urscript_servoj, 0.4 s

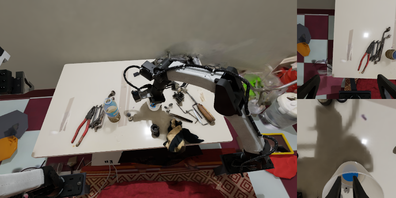R joints 46 138 120 -66 -11 -51, 322 -26 45, -6 21 -98, 99 13 -4, 18. L joints 13 77 98 -85 6 12, 272 445 307, 45 -1 -89, 0 -100 0, 94. Camera -77 43 691, 55 -7 -83, -12 -99 0
servoj([0.7970, 2.4081, 2.0991, -1.1574, -0.1899, -0.8925]) # right
rq_move(206) # right
servoj([0.2255, 1.3478, 1.7141, -1.4806, 0.1060, 0.2058]) # left
rq_move(0) # left

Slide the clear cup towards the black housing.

servoj([0.7943, 2.4026, 2.0970, -1.1241, -0.2044, -0.8934]) # right
rq_move(207) # right
